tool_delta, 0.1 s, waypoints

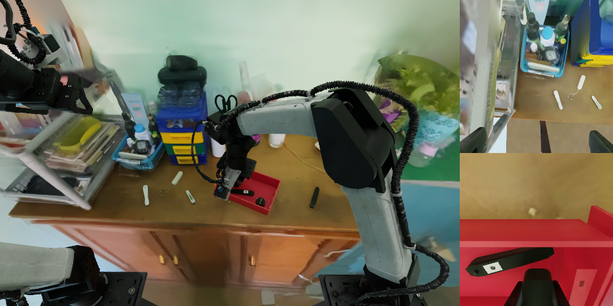R 13 522 375, 0 100 1, -90 -1 43, 24. L -352 235 357, 1 88 47, 100 0 -2, 94. Camera 555, -1 72 69, 100 1 0

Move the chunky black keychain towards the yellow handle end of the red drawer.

R505499502501501501494 L500500500
